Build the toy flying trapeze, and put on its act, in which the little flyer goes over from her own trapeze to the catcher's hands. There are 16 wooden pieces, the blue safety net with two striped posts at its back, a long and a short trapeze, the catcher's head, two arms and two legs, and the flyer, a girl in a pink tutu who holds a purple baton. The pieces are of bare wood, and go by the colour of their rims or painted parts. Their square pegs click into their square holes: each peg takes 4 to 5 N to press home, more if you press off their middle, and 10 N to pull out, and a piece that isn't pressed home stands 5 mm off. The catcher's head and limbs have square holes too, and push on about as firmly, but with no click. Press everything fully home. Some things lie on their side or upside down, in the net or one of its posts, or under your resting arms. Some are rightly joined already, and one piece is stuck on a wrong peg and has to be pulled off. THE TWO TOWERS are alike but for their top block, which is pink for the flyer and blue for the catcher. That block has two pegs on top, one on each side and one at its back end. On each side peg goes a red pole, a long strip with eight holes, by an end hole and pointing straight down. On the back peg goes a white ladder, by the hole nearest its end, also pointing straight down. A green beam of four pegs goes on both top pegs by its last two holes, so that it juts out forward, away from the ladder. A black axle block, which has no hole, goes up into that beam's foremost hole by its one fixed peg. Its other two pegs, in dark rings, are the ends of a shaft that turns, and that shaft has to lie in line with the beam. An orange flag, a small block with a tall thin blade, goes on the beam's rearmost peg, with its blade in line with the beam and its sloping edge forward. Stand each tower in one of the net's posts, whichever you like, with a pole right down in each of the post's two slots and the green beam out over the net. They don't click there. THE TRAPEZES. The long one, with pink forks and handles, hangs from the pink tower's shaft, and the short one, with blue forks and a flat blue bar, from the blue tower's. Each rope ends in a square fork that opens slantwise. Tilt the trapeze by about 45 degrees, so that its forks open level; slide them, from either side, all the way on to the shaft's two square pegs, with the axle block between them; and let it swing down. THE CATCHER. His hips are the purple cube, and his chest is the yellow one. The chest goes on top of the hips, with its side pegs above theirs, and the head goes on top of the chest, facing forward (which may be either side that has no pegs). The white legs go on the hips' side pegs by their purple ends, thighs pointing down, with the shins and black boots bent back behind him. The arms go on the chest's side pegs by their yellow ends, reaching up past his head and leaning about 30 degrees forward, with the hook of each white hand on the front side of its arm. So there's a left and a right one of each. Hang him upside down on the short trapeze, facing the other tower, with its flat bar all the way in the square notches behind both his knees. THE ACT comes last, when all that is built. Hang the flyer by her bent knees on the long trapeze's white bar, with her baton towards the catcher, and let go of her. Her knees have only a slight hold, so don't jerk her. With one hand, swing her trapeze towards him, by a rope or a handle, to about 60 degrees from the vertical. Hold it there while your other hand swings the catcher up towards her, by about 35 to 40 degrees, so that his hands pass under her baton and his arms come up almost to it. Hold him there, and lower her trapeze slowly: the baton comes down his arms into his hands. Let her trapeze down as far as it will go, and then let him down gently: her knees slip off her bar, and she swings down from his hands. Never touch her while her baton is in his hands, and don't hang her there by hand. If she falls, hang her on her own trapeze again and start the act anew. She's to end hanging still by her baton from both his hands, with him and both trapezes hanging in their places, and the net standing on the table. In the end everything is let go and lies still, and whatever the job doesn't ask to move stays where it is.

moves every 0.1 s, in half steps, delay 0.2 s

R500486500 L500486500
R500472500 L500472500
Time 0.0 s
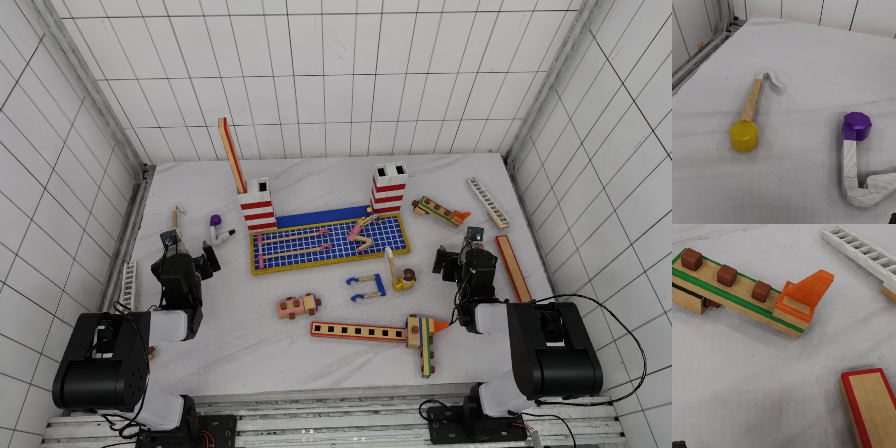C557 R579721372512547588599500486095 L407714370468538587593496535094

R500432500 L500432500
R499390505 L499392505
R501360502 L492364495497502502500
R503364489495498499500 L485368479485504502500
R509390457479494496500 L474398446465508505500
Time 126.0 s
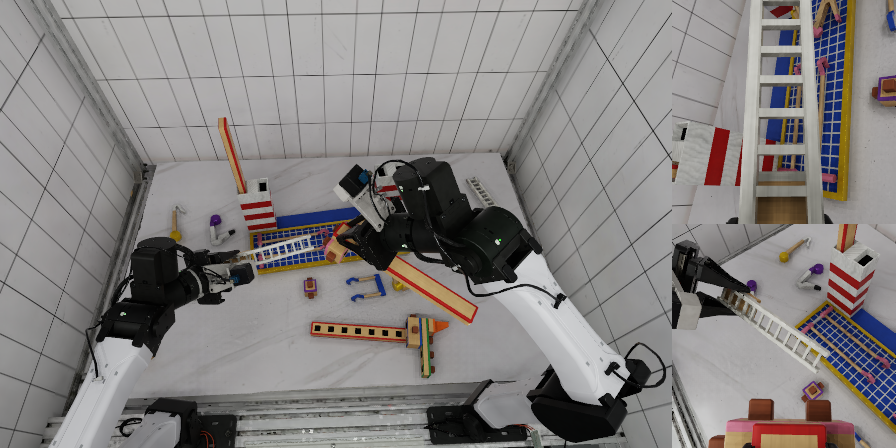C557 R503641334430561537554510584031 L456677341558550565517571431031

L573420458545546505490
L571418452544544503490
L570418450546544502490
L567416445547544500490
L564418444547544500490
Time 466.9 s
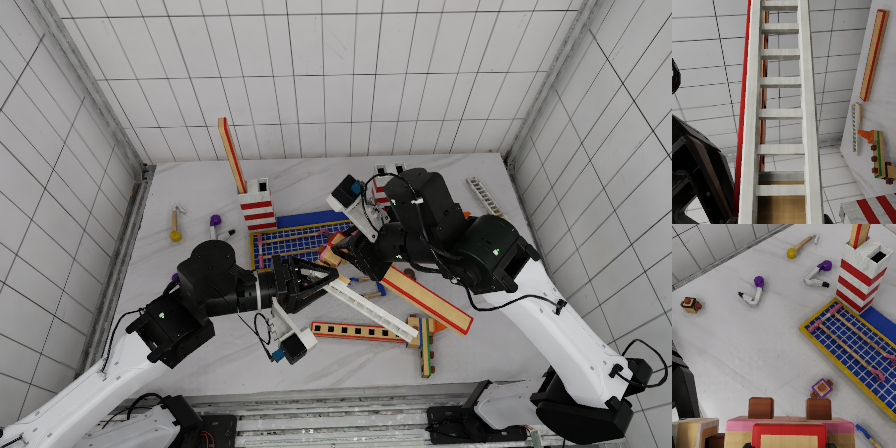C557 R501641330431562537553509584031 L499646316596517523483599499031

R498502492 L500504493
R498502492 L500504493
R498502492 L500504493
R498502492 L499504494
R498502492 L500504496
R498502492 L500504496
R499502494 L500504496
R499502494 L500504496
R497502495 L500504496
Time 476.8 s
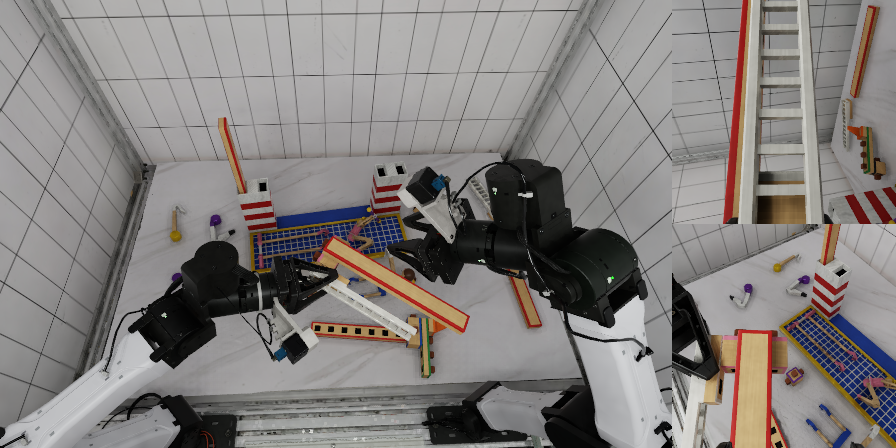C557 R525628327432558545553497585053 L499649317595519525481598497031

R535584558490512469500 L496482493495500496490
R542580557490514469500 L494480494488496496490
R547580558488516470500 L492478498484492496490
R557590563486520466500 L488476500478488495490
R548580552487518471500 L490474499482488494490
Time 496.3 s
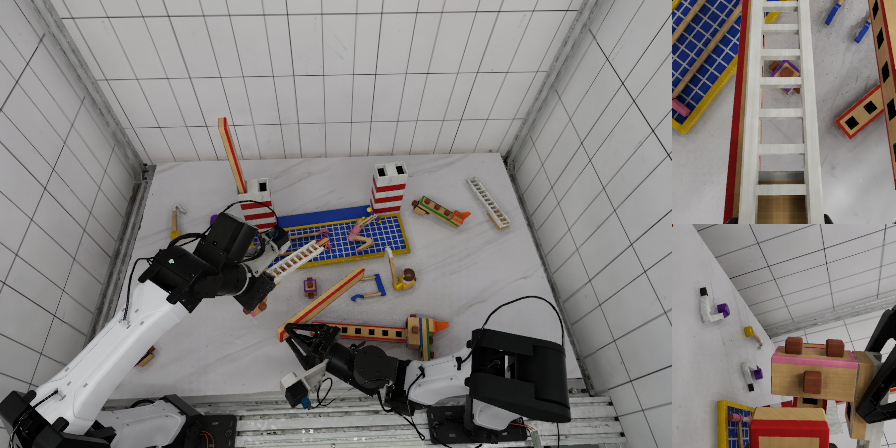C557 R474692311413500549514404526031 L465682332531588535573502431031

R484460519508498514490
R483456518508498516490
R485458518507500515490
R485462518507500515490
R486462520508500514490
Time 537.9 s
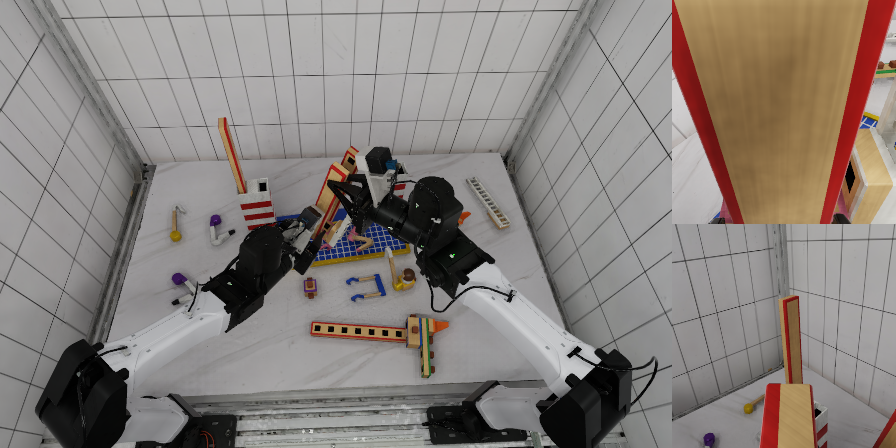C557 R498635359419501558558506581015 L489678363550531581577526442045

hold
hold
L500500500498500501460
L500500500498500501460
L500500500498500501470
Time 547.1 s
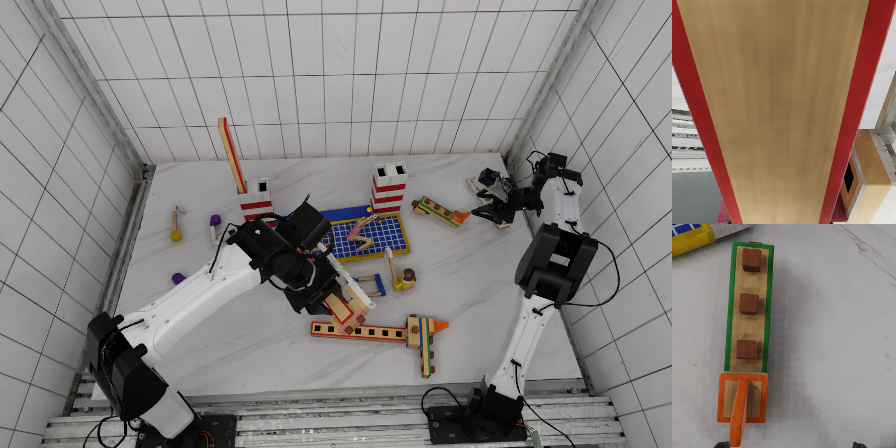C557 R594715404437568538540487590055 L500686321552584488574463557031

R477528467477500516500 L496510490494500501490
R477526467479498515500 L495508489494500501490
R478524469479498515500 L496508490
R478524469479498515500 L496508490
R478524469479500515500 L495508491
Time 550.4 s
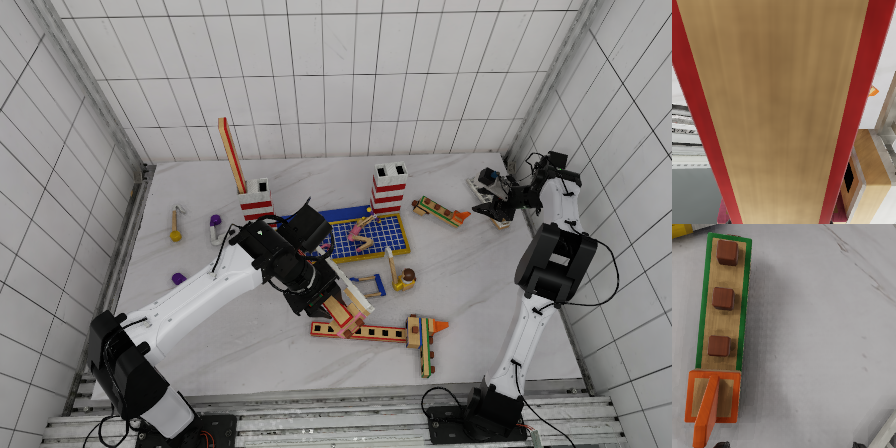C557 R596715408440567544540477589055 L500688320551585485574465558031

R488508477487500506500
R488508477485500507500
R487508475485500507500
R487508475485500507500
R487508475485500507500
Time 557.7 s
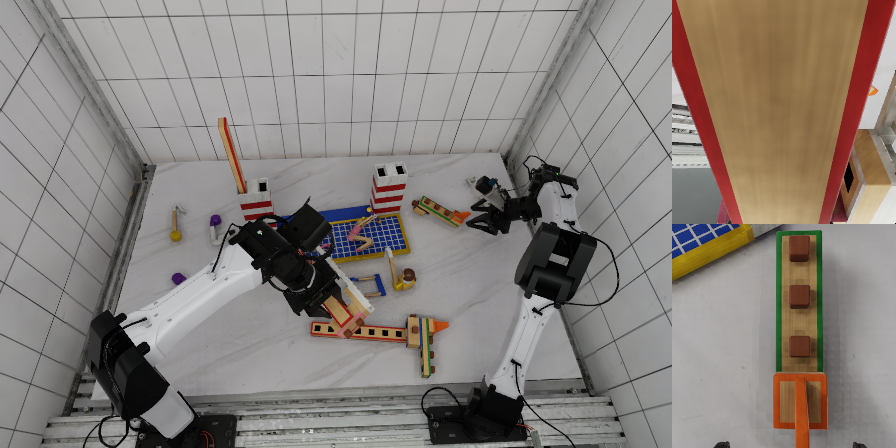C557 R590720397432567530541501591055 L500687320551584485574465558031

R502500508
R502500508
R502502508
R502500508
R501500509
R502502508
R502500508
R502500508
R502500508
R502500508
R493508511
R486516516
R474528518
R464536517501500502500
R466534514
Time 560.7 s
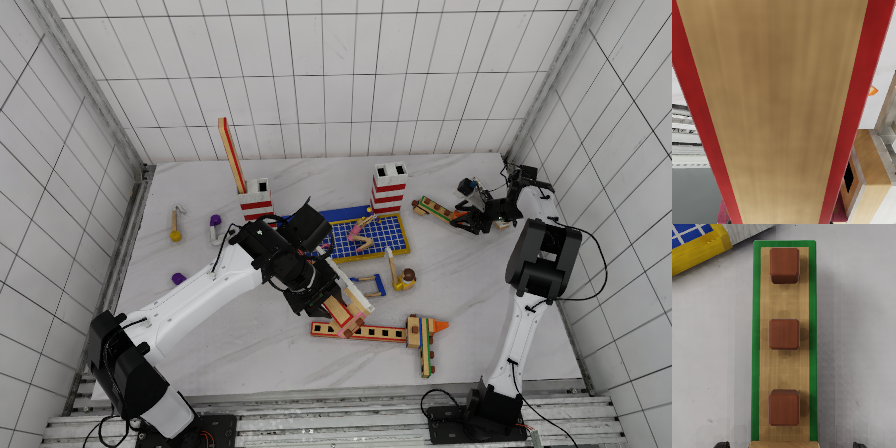C557 R582727403433567532542498591055 L500687320551584485574465558031

R493512500
R495512499
R493512500
R493512500
R493512500
R493512500
R493512500
R490518499498498504500
R489522497497498507500
R490522495497498507500
R491524494497498507500
R492522495496498505500
R498514497
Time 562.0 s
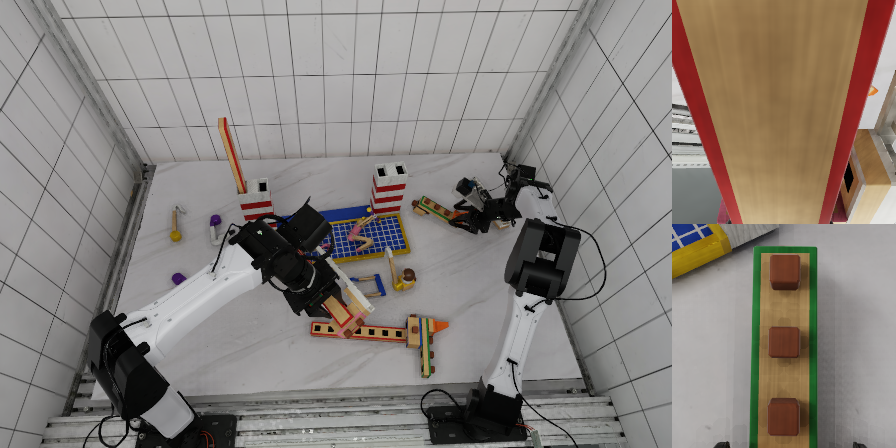C557 R581728403432566532541498591055 L500687320551584485574465558031

R502506499498500501500
R502506499
R502506499
R502506499
R502506499
R502506499
R502506499
R502506499
R502506499
R502504499
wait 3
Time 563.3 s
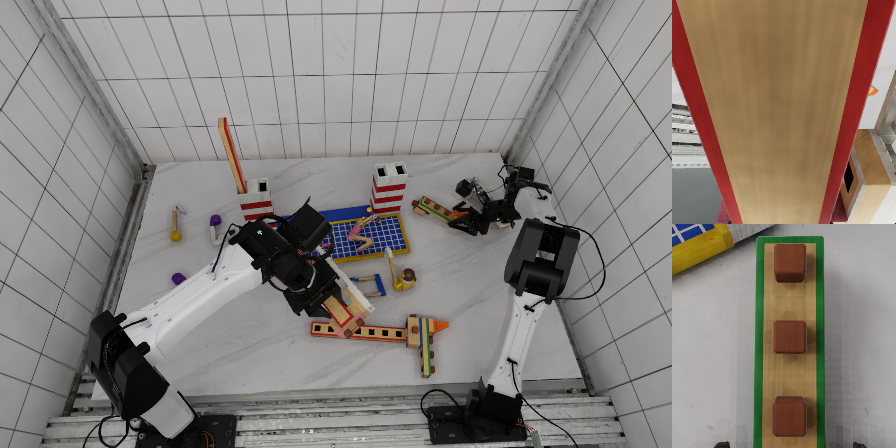C557 R581729403432566531541499591055 L500687320551584485574465558031

hold
R498498501500500500460
R498500501500500500460
R500500500500500500464
R500500500500500500470
R500500500500500500470
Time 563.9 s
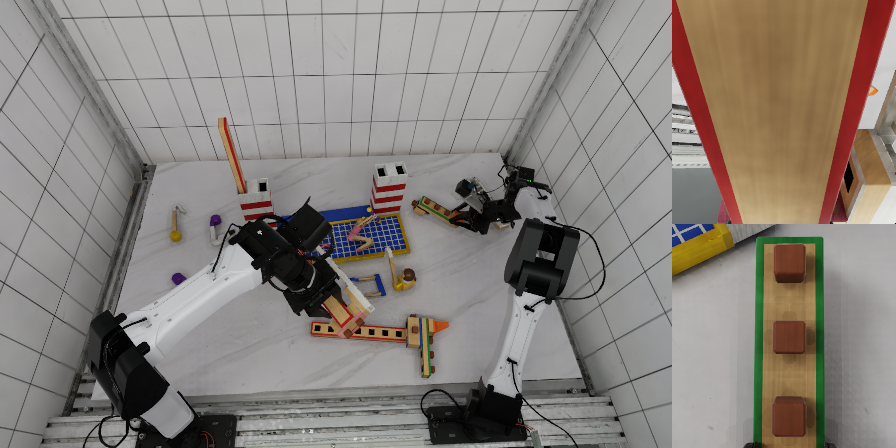C557 R581728403432566531541499591031 L500687320551584485574465558031

R500500500500500500470
R500486500
R500470500
R498432497
R496398493504500500490
R492366484510498501490
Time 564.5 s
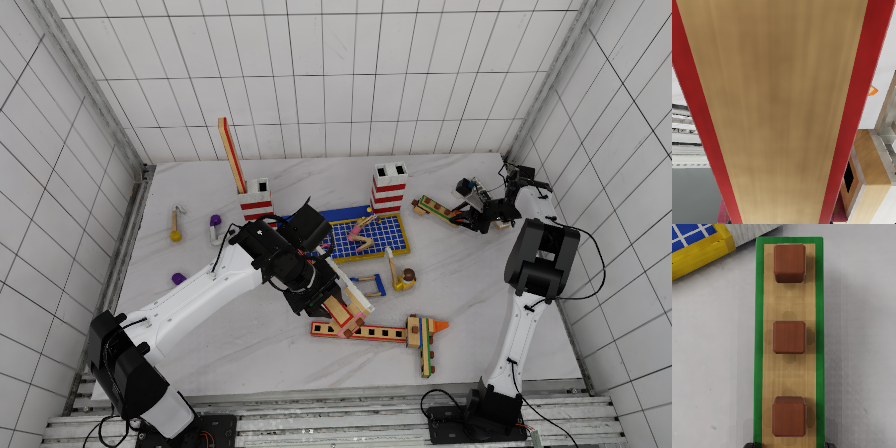C557 R581725403432566531541501591031 L500687320551584485574465558031

R489336474520496502490
R489356478522496501490
R484346474527492502490
R480348468530490503490
R475340455533488504490
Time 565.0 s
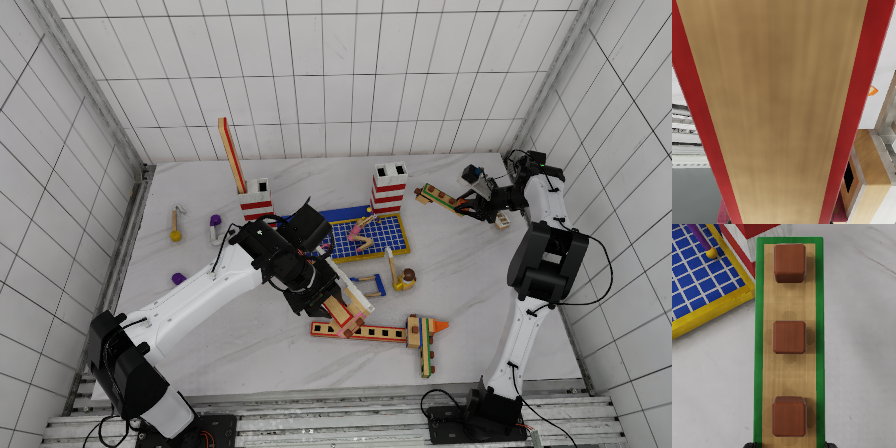C557 R580706400431564533539495592031 L500687320551584485574465558031

R469326446539486502490
R476362456532490502490
R470374448530488503490
R465386439527486502490
R456380424531484500490
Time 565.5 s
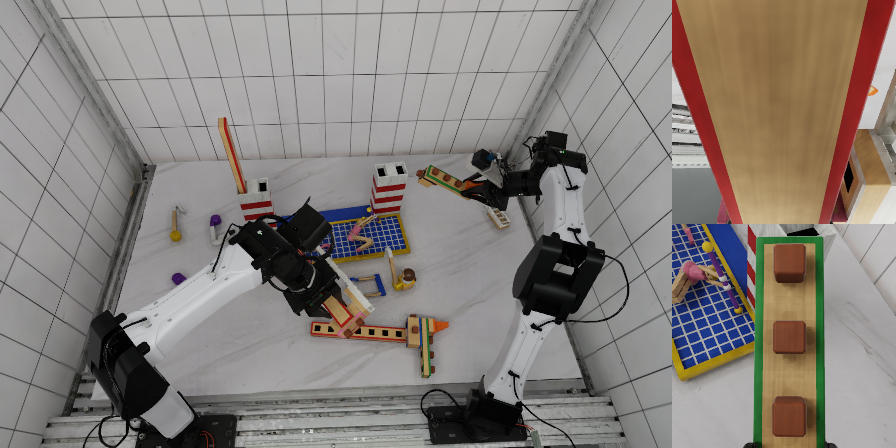C557 R576682393429558539533479592031 L500687320551584485574465558031

R449362412537482499490
R440360401540482497490
R434368395542480496490
R434398400535480495490
R439420411530480496490
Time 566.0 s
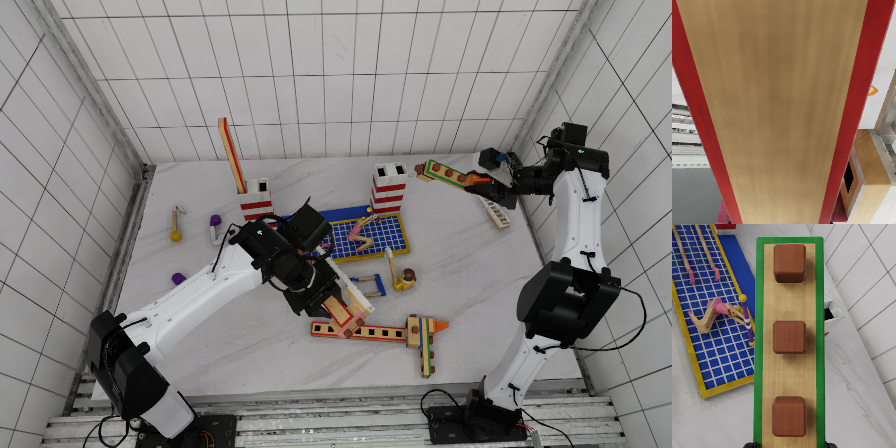C557 R568661377427552544524460588031 L500687320551584485574465558031

R447436420526482496490
R461458444518486498490
R461462440520486497490
R456464431521486496490
R448458415525484494490
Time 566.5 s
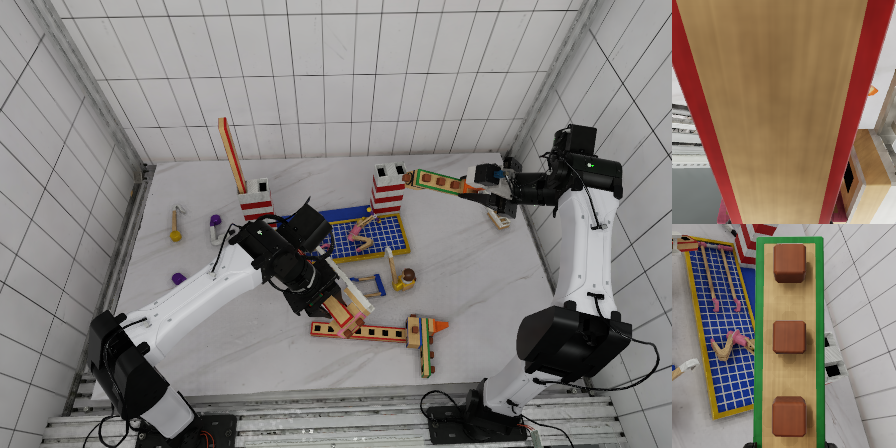C557 R560652366425550543515450585031 L500687320551584485574465558031

R458456432523486495490
R461462432524486493490
R459478429521486492490
R452484417523484491490
R464482433521488492490
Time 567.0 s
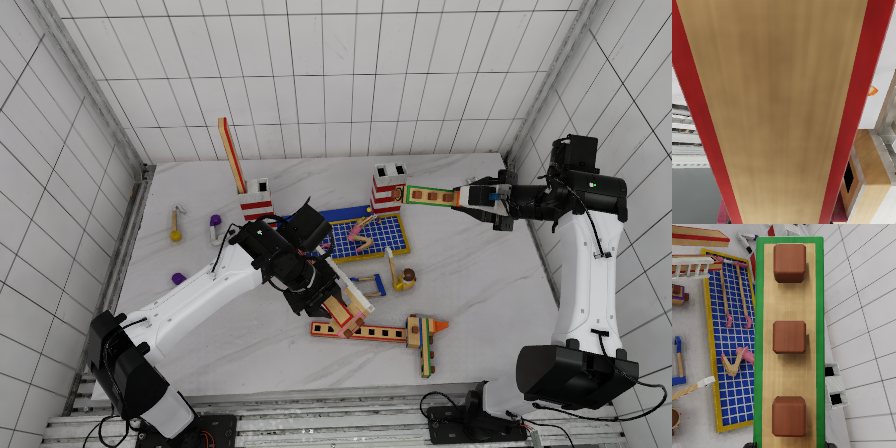C557 R553648355423549541507442581031 L500687320551584485574465558031

R469484434523488488490
R469498434522488486490
R464510421521486485490
R475504440520490487490
R479506443524490485490
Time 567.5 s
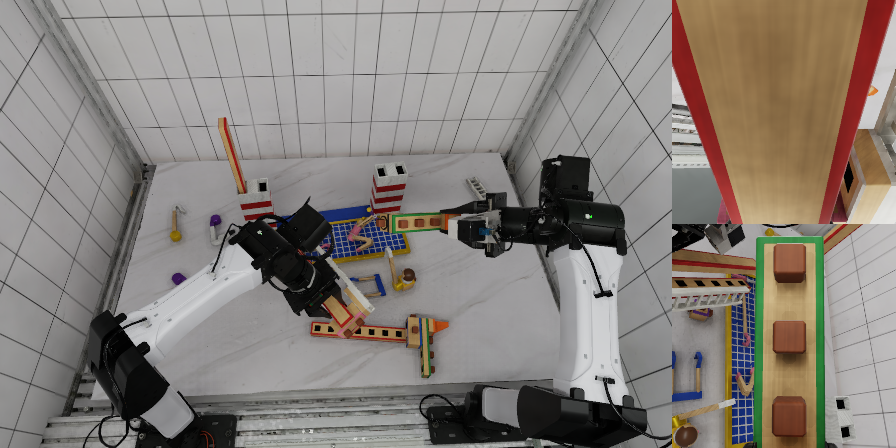C557 R545647340421549537496435576031 L500687320551584485574465558031

R479518443523490484490
R473532430524486481490
R484518447521492485490
R489520451524492485490
R490532452526490484490
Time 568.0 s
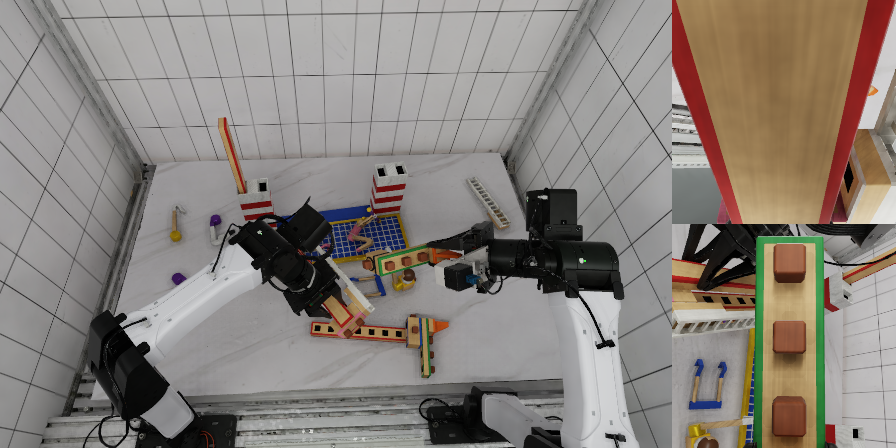C557 R539650325421551534483428568031 L500687320551584485574465558031

R485550441526486482490
R491532459524492485490
R494534464527492483490
R495542468529492482490
R494564459530488480490
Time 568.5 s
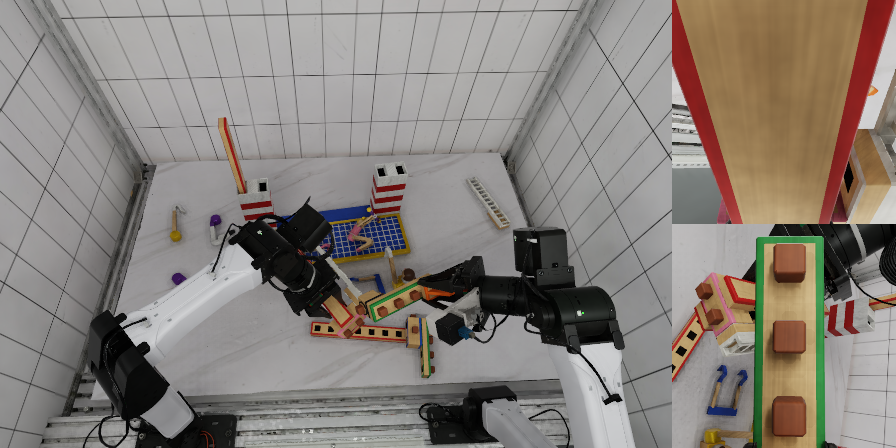C557 R536656314422554532472424559031 L500687320551584485574465558031

R500542477527494486490
R502542487531496486490
R500550493534494486490
R497564483536490485490
R496568490541492487490
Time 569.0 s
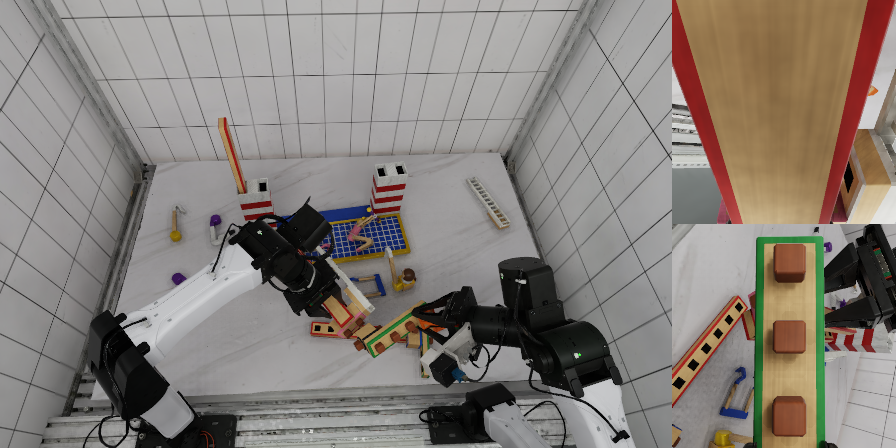C557 R534669304424559528458423548031 L500687320551584485574465558031

R491566501548492490490
R491556512545496493490
R481548526549498500490
R470542535554500507490
R470524535547502511490
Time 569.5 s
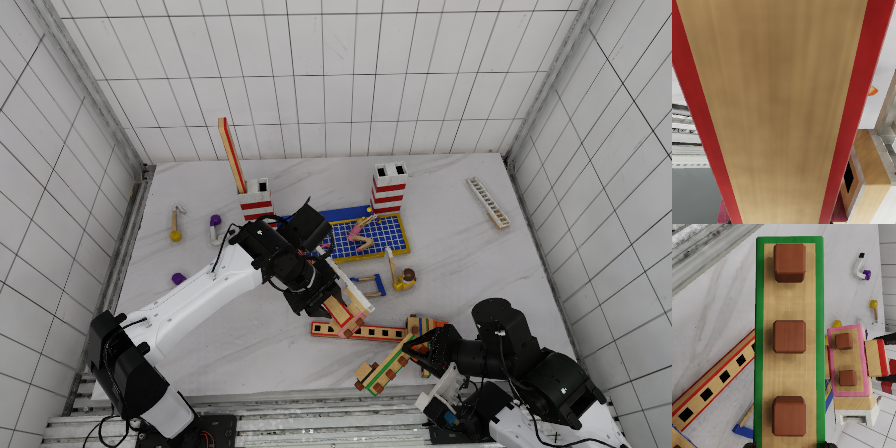C557 R532689297426562527443421524031 L500687320551584485574465558031

R457498540547506520490
R445474545548508529490
R444470539543506532490
R442448540537510538490
R437422543536512544490
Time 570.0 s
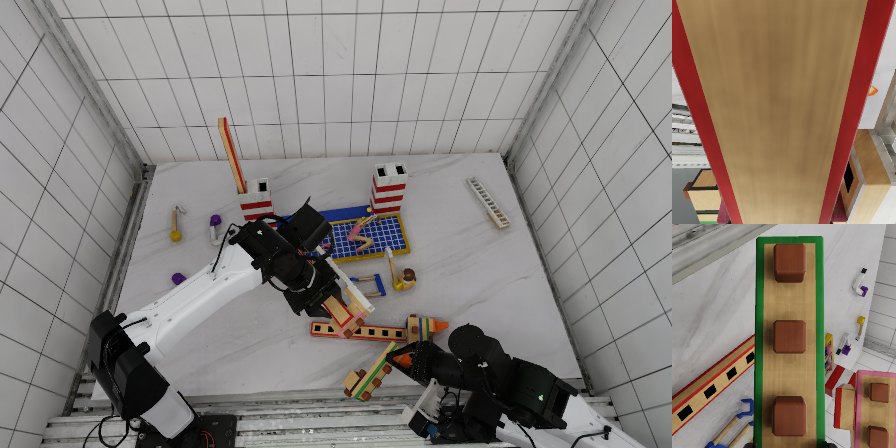C557 R525698297423556530442418504031 L500687320551584485574465558031

R441414538531510542490
R454422535523512538490
R472434531517514532490
R484446524514512527490
R490454518510510524490
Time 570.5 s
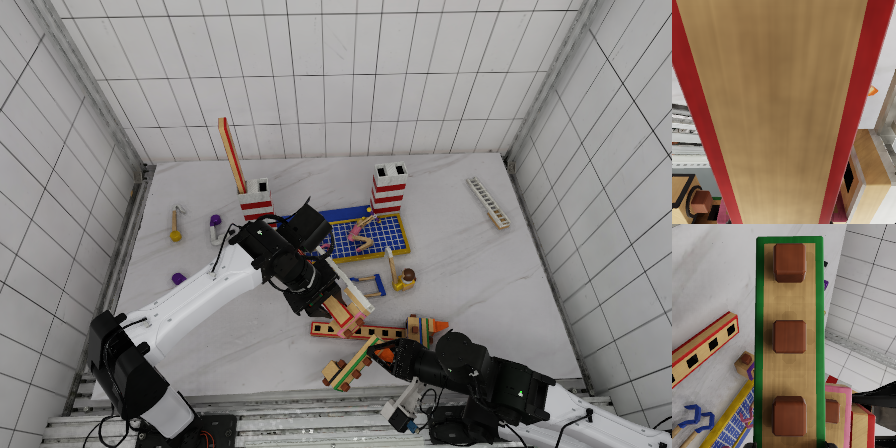C557 R516692301418543537452412495031 L500687320551584485574465558031

R494460518508510521490
R493464516507508519490
R495464515509508518490
R495464515509508518490
R496464516509508518490
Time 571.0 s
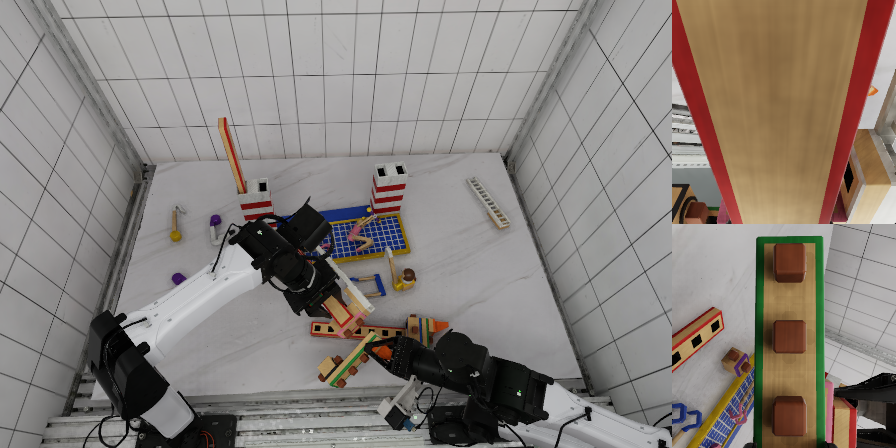C557 R516691301417541537454412495031 L500687320551584485574465558031

R496464516509508518490
R496464516509508518490
R495464515509508518490
R495464515509508518490
R495464515509508518490
R496464516509508518490
R498460520512512523490
R502460522511514526490
R505462523511516526490
R503464520509514523490
R499466517507510519490
R495470510506504513490
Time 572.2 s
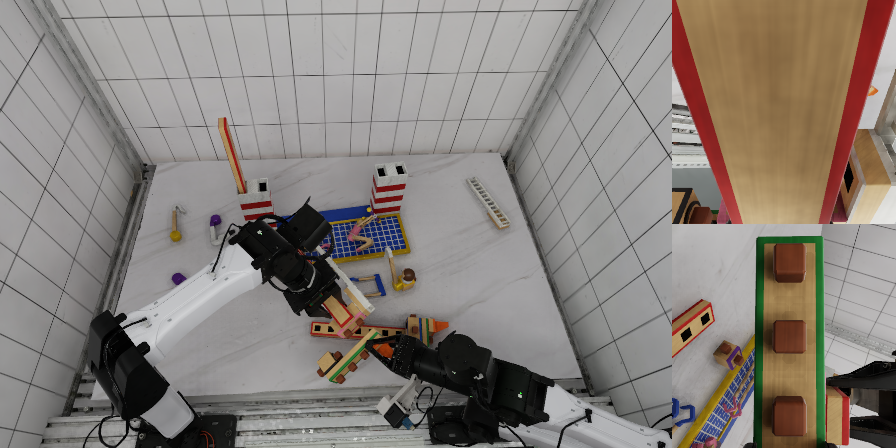C557 R516690303417536542458409494031 L500687320551584485574465558031

R492476502504500510490
R490478499503498505490
R491476501504498507490
R494470501506498510490
R494464501506500513490
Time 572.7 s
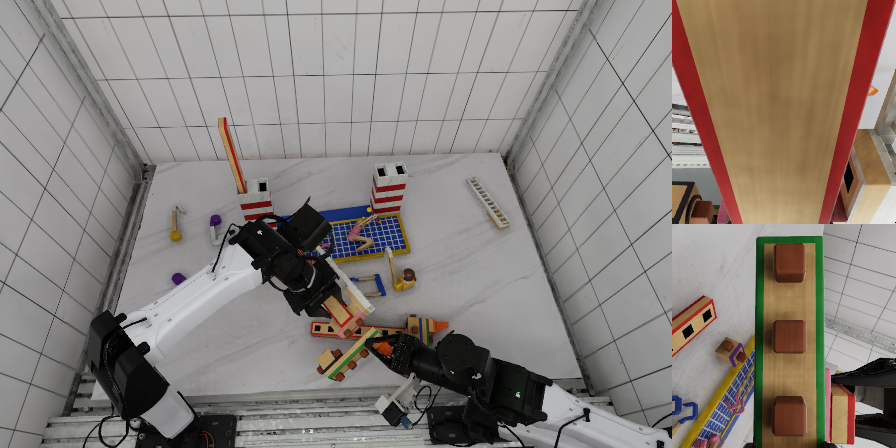C557 R516691303418539542455411496031 L500687320551584485574465558031

R495462503508500514490
R495462503508500514490
R496462505508500514490
R496462505508500514490
R495462503508502514490
R495462503508502514490
R497462507508502514490
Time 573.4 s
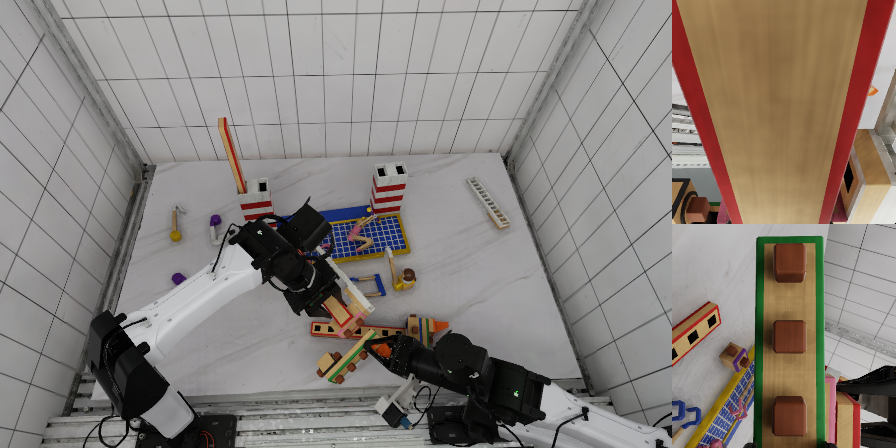C557 R516692302417539540455411495031 L500687320551584485574465558031

R498462508507502515490
R498462508508504514490
R497462507508502514490
R497462507508502514490
R498462508508504514490
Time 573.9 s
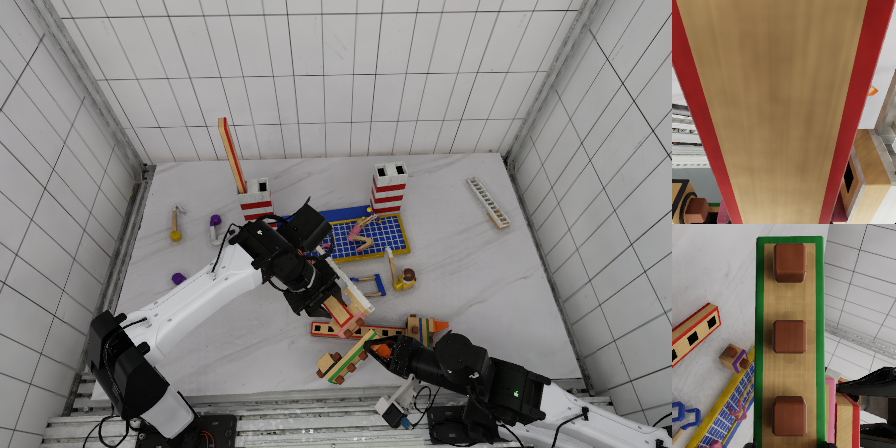C557 R516692302417539540455411495031 L500687320551584485574465558031

R500434507514504522490
R501408509518506533490
R502410511517506532490
R501422509515506528490
R498448508511504519490
R498464508508504514490
R497472507506502510490
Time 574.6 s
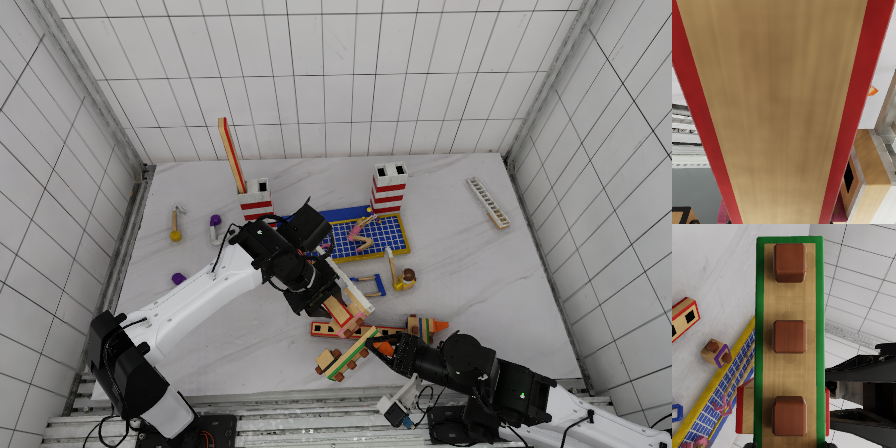C557 R516687302415534541460408493031 L500687320551584485574465558031

R497476507505502509490
R497482507504502507490
R496486505503502505490
R496490505503502505490
R496488505
R497484507504502507490
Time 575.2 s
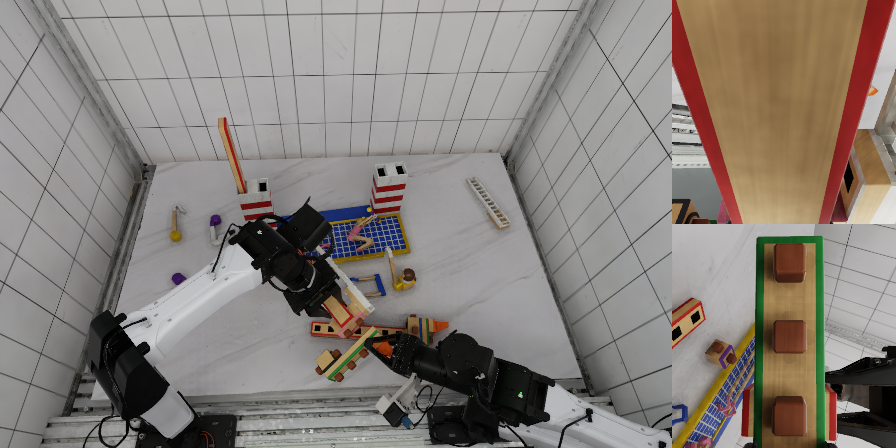C557 R516689302416536541458409494031 L500687320551584485574465558031

R499482505504502507490
R498482504504502507490
R498480504505502509490
R498476504506502510490
R497476507506502510490
